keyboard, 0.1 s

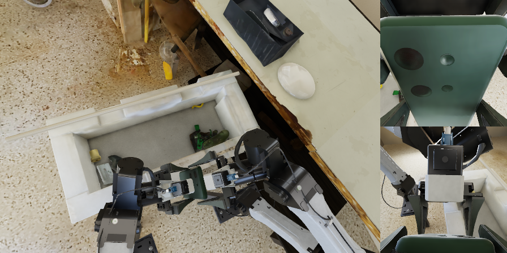R 117 511 1, -88 42 -23, -24 1 97, 92. L 102 570 -1, 93 33 19, 20 -1 -98, 82. Camera 993, 18 94 29, 98 -19 0

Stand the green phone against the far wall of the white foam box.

R> f1 L> x13
